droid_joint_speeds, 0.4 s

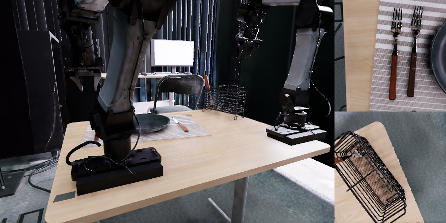R joints -3 84 98 -84 1 20, 300 -329 287, 34 -3 -94, -37 -92 -11, 37. L joints 19 59 53 -57 12 19, 240 360 180, 49 -4 -87, -5 -100 2, 38. Camera -423 365 249, 89 -38 -24, -39 -92 0

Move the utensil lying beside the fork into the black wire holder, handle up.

[0.15, 0.21, 0.03, -0.04, 0.06, 0.58, 0.62, 0.11, -0.24, -0.69, 0.49, 0.10, 0.14, 0.60]
